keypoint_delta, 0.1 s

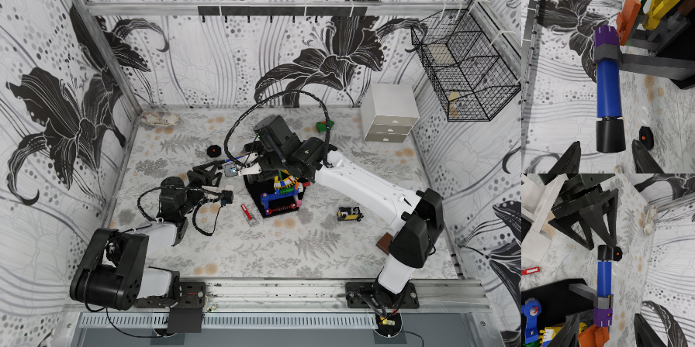R -40 653 436, -58 70 42, -22 -63 75, 50. L -142 748 464, 53 19 83, 6 97 -25, 44. Camera 903, -1 86 52, 100 1 0

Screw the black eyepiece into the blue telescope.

R500500500501503497499497503 L479473503502537473504537499
